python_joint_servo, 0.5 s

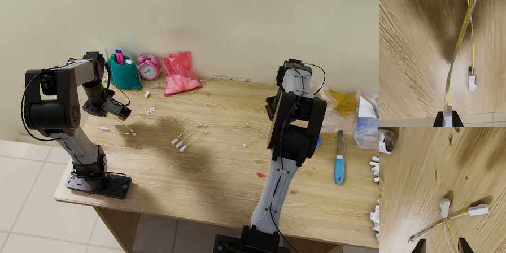R joints -6 124 102 -63 0 59, 429 -186 68, 7 1 -100, -77 -64 -6, 33. L joints 13 81 47 -47 -2 115, 217 373 62, 10 10 -99, -99 -4 -11, 10. Camera -244 -178 874, 53 25 -81, 43 -90 0
right.servo_j([-0.097, 2.171, 1.775, -1.108, -0.002, 1.033])
right.gripper.move(0.033)
left.servo_j([0.234, 1.421, 0.813, -0.827, -0.038, 2.014])
left.gripper.move(0.010)

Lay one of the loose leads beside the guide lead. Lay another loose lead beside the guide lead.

right.servo_j([-0.106, 2.206, 1.810, -1.120, -0.006, 1.023])
right.gripper.move(0.034)
left.gripper.move(0.003)
